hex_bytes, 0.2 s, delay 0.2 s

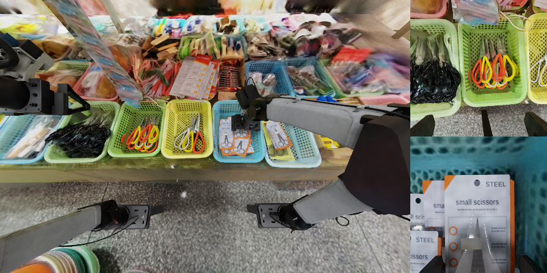R 176 507 318, 4 95 32, 100 -3 -3, 75. L -365 247 220, 2 88 47, 100 -2 -1, 92. Camera 575, -1 89 46, 100 1 0

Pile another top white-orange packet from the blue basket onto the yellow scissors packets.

7FA7FF8067FC7F58015AA800800800800800800000
